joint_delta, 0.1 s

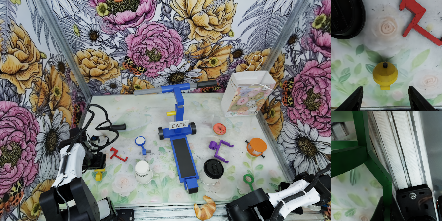R joints -74 46 32 -67 0 36, 38 -432 64, 5 -16 -99, -94 32 -10, 9. L joints 24 75 52 -62 2 23, 206 388 83, 9 -1 -100, 0 -100 1, 68. Camera -109 72 860, 64 -2 -77, -3 -100 0

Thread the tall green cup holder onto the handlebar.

R501496505500500500491 L500500500500500500501
